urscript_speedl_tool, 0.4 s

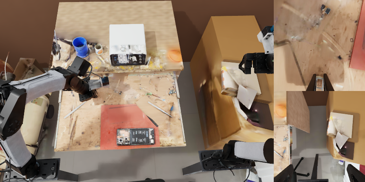R 435 587 391, -2 90 44, 100 0 4, 95. L -169 866 398, 38 92 10, 25 1 -97, 15. Camera 885, 3 90 44, 100 -3 0

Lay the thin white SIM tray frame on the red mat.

speedl(in_tool([0.000, 0.000, 0.000, 0.00, 0.00, 0.00]), a=5) # right
rq_move(0) # right
speedl(in_tool([-0.004, 0.003, 0.003, -0.01, -0.02, -0.01]), a=5) # left
rq_move(255) # left
